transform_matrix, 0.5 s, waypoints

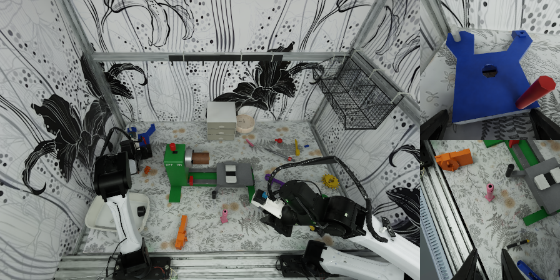R 109 -124 214, 26 50 -83, 90 -45 1, 30. L 548 429 22, 86 10 -50, 12 -99 1, 94. Camera -125 60 884, 64 -1 -77, -1 -100 0
right matrix: 0.365 0.895 0.256 0.109 0.740 -0.446 0.504 -0.124 0.565 0.006 -0.825 0.214; gripper: 0.030
left matrix: 0.497 0.121 0.859 0.548 0.072 -0.993 0.099 0.429 0.865 0.013 -0.502 0.022; gripper: 0.094

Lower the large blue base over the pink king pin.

right matrix: 0.368 0.895 0.253 0.109 0.745 -0.446 0.495 -0.123 0.556 0.006 -0.831 0.214; gripper: 0.029
left matrix: 0.500 0.132 0.856 0.562 0.070 -0.991 0.112 0.431 0.863 0.004 -0.505 0.013
